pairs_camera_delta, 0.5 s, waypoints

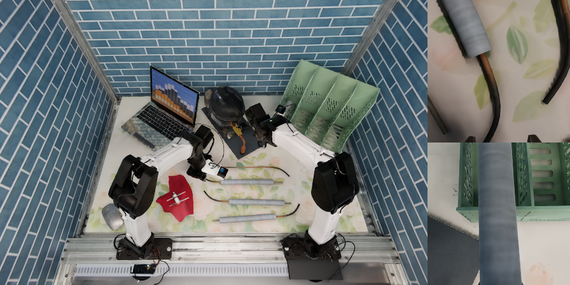R 236 -34 938, 36 -2 93, 83 45 -32, 18. L -35 135 935, 24 59 77, -41 78 -47, 35. Camera 935, -2 -51 -86

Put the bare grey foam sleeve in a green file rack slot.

R: position x=+55 y=-64 z=+62 rotation rx=-6.7 ry=-4.9 rz=+1.5 grip=-18 | L: position x=+15 y=+17 z=+30 rotation rx=+0.0 ry=-0.2 rz=-0.4 grip=-1
